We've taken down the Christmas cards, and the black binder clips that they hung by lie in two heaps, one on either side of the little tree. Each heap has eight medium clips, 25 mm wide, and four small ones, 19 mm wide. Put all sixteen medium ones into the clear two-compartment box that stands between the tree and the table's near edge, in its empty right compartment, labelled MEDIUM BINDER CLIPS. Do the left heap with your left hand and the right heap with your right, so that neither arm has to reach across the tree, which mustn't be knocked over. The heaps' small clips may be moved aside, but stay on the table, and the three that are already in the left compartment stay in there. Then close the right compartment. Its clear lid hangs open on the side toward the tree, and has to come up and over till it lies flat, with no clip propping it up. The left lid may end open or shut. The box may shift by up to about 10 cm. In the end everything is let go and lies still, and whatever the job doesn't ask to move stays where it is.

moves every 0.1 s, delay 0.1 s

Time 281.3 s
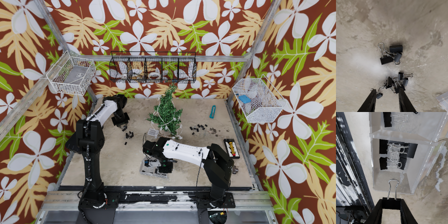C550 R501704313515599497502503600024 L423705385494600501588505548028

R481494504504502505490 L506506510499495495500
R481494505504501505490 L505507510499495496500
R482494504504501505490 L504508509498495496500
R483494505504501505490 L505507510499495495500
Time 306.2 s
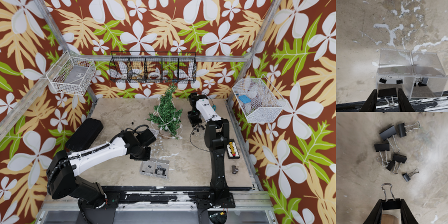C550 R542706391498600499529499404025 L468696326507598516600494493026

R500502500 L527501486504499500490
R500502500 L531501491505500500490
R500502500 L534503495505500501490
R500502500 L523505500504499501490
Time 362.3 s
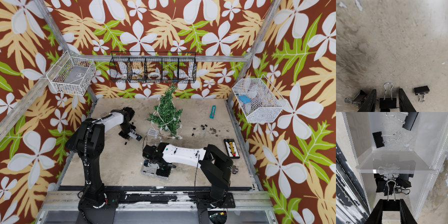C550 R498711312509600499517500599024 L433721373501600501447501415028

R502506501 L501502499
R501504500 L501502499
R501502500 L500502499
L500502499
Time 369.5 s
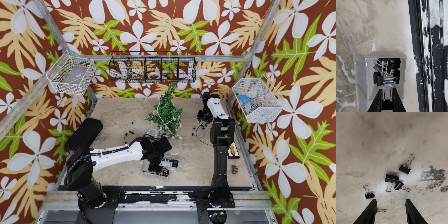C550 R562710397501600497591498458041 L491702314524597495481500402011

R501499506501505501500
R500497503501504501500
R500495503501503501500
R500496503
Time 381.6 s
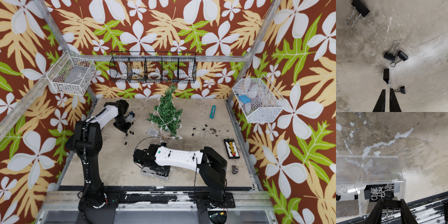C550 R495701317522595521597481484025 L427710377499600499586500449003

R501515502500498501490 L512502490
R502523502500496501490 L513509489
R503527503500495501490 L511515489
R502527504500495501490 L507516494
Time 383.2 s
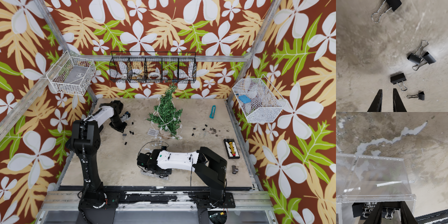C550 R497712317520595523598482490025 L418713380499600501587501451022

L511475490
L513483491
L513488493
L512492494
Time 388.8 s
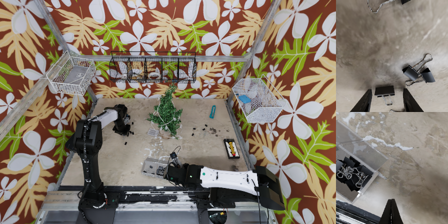C550 R515703313487585551588486546000 L423720377499600500597501476040

R497498504510473514500
R496499502508472515500
R495499500508470515500
R494498499508468515500
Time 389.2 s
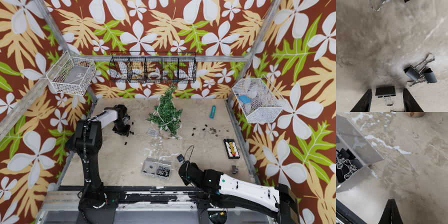C550 R522706315469579553579490561000 L423721377499600500597501477040

R493498497508466516500
R492498494508464516500
R490497492508462516500
R488495488509459517500
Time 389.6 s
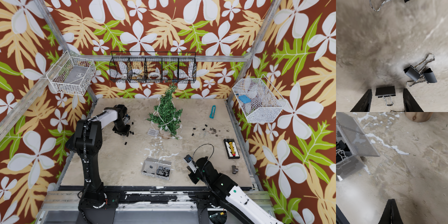C550 R529709318453572551569495572000 L423721377499600500597501477040

R488495486510457518500
R483492485510463516500
R481490486511464517500
R482488489514467517500
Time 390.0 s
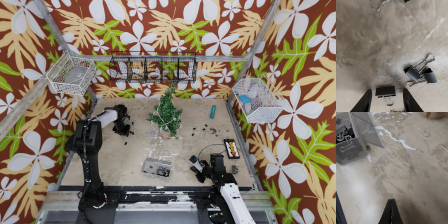C550 R532713317437568536551502586000 L423721377499600500597501477040

R490490495512473517500
R490485500515479514500
R490481506518481513500
R492483507518483512500
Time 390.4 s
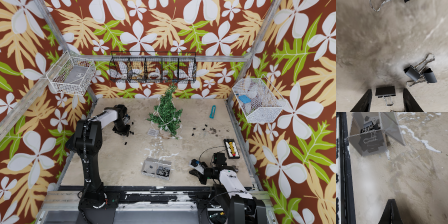C550 R532716313424562520532508594000 L423721377499600500597501477040

R494488507513485513500
R495492505510486513500
R495491505511488512500
R495488506512492510500
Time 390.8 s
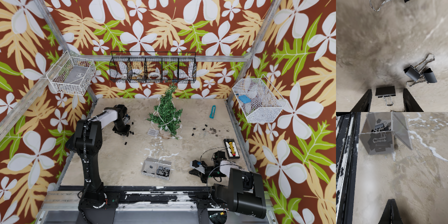C550 R532717313418556511518507598000 L423721377499600500597501477040

R494486506511495509500
R494486505508498508500
R494487505506499508500
R494487505504500507500
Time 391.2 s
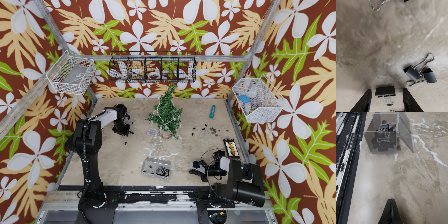C550 R532717313417554510512501599000 L423721377499600500597501477040

R494487505503501507500
R495489504502501507500
R496491503502501505500
R498494502501500503500
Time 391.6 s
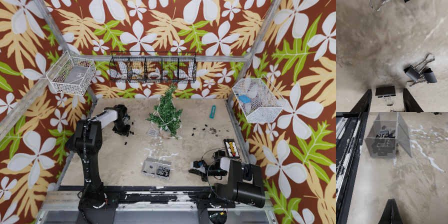C550 R531715314414550511512499599000 L423721377499600500597501477040

R499497501
hold
hold
hold
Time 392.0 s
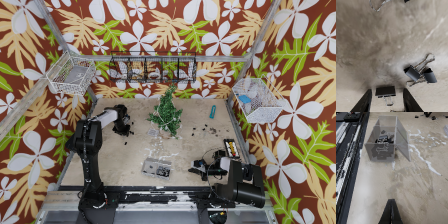C550 R530713315413548512512498599000 L423721377499600500597501477040

hold
L500500500500500500471
L500500500500500500471
L500500500500500500485
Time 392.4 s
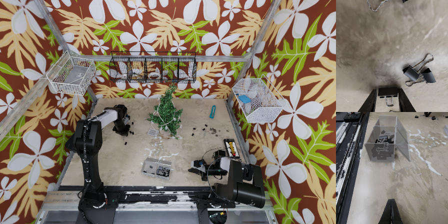C550 R530713315413548512512498599000 L423721377500600500597500477026

L499500500500500500487
L499500500500500500487
L499500500500500500487
L499490498
L499480496
L502465489501504500490
L504450483502509500490
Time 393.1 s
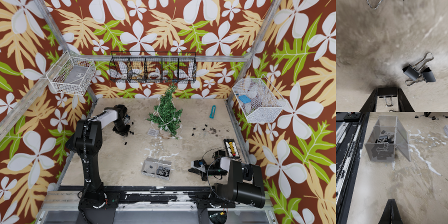C550 R530713315413548512512498599000 L423721376500600498597500477025

L512445478505515499490
L519448471507520498490
L519462471505519499490
L521474469504521498490
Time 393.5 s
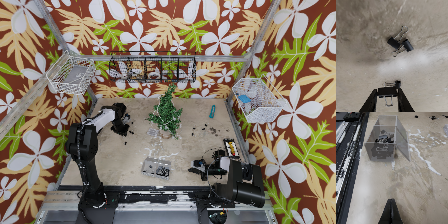C550 R530713315413548512512498599000 L426709369500600501594500466025

L522479470504521498490
L521481473505519498490
L525478476507520497490
L528478477508521496490
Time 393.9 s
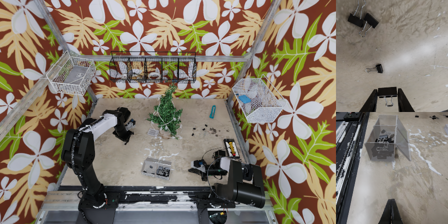C550 R530714314413549511512498599000 L432707358500600499586500449025

L525481479507519495490
L528481479507519495490
L531482478507520494490
L528483479507518494490
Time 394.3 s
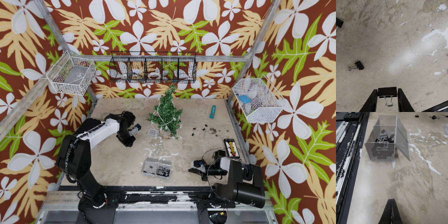C550 R530714314413549511512498599000 L440705350501600502575500434025

L532482478506520493490
L533482478506520493490
L531483481505518493490
L533483478505519493490
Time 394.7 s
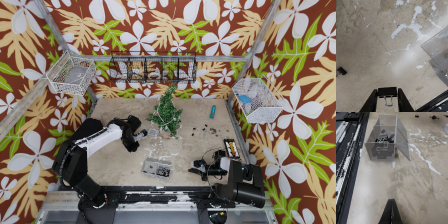C550 R530714314413549511512498599000 L449703342504600503561500421025

L535483477505520492490
L531484479505518493490
L534484478504519492490
L535484479504519492490
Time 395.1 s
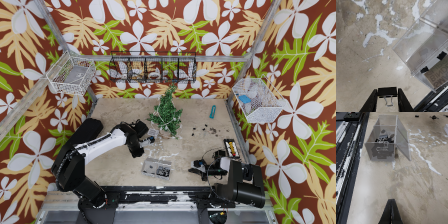C550 R530714314413549511512498599000 L458702334507600504545500411025

L532485481503517492490
L536484480503519491490
L539483480503520491490
L537483484503518491490
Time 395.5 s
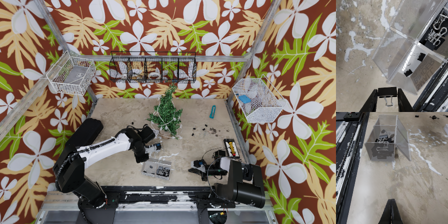C550 R530714314413549511512498599000 L467702327510600502529499404025

L542483484503519490490
L544486485502520491490
L540488487502518492490
L542488486501519492490
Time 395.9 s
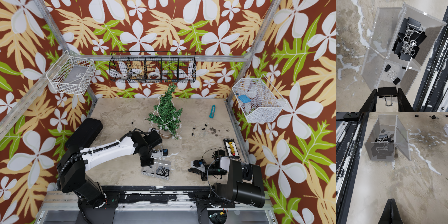C550 R530714314413549511512498599000 L477700322514599501511500401025

L540488487501518491490
L539488488500518491490
L530488490500514492490
L526490492500513492490
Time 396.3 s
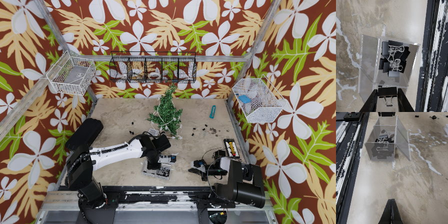C550 R530714314413549511512498599000 L487701318516599498495499400025

L523492493500511493490
L523494494500511493490
L523494494500510493490
L521493495500510492490
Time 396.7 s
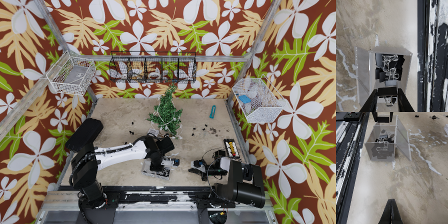C550 R530714314413549511512498599000 L491703316517598496486498401025

L520491496500509492490
L520491496500509492490
L520491496500508493490
L519491496500508493490
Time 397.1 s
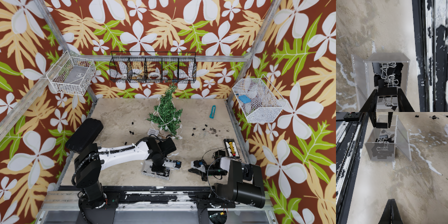C550 R530714314413549511512498599000 L493704315518598495481498402025

L516489497501506493490
L514488498501505493490
L512487499500504493490
L511487499500504494490
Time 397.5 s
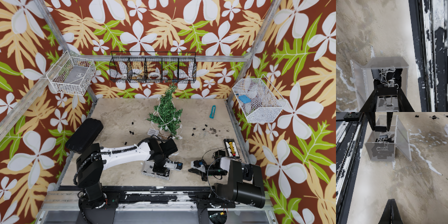C550 R530714314413549511512498599000 L495705314519598494478499403025

L511487499500503494490
L511488499500503494490
L509489499500503495490
L506491499500502496490
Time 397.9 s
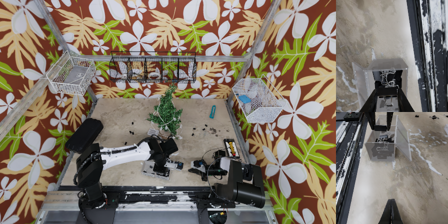C550 R530714314413549511512498599000 L496704314521598494476499403025

L504493499500501497490
L502495499
L501496500
L501496500
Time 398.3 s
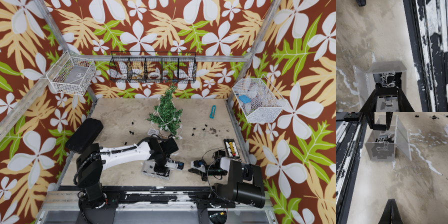C550 R530714314413549511512498599000 L497703314523597493475499403025

L500496500
L500496500
L500498501
L500500500
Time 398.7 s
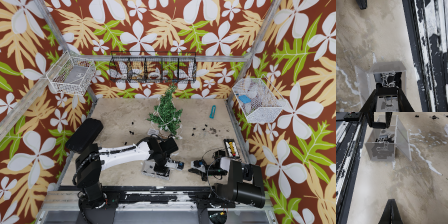C550 R530714314413549511512498599000 L498702314524597493474500403025

hold
hold
L501509500
L503516500
L502516500
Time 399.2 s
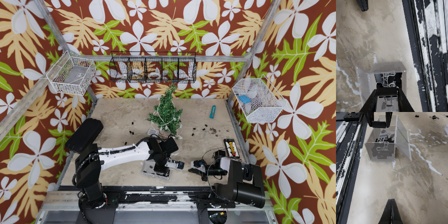C550 R530714314413549511512498599000 L499702314525597494474500403025

L499522499499500502490
L498525498499500503490
L497528497499501504490
L497525497499501504490
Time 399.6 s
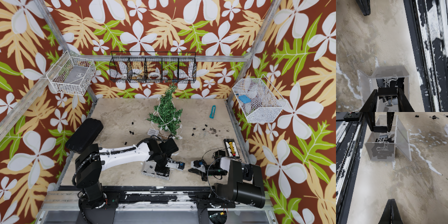C550 R530714314413549511512498599000 L500703314527596495474502403025

L497525498498500505490
L496525498498500505490
L495526498498500505490
L494527497498500505490
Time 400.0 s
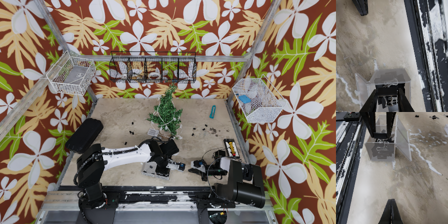C550 R530714314413549511512498599000 L501706314528596495473502404025

L494526497498500505490
L495523497498500505490
L495521497498500505490
L494521497498500505490
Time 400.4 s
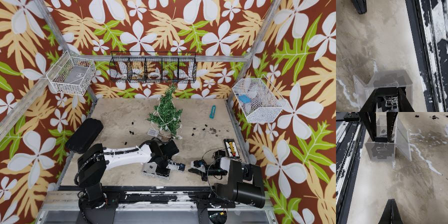C550 R530714314413549511512498599000 L501708314528596495473503404025

L493521497498500505490
L493521497498500505490
L493520497498500505490
L491520497498500506490
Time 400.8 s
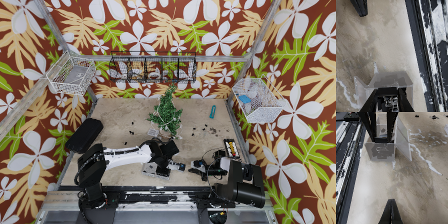C550 R530714314413549511512498599000 L502708314529596495473503404025

L490520497498500507490
L490520497498500507490
L490520497498500507490
L490520497498500507490
L490520497498500507490
L490520497498500507490
L500500500500500500490
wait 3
L498499500500500502490
L496496500499500503490
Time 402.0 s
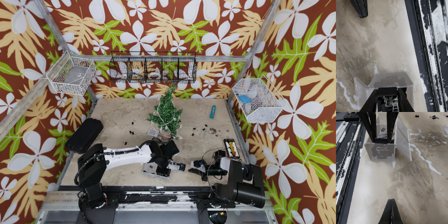C550 R530714314413549511512498599000 L502708314530595495473503404025

L492494500499500504490
L489493500499500504490
L488494501499500505490
L487494502499500504490
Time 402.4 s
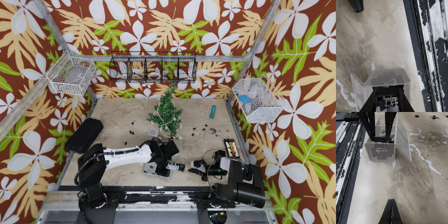C550 R530714314413549511512498599000 L500708313526596493473501404025

L491497503
L494500504
L496504505
L496507505
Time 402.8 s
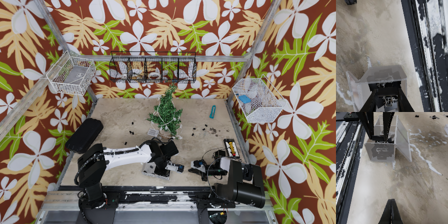C550 R530714314413549511512498599000 L498708312524597492472499404025

L497508505
L497506505
L498507505
L497508505
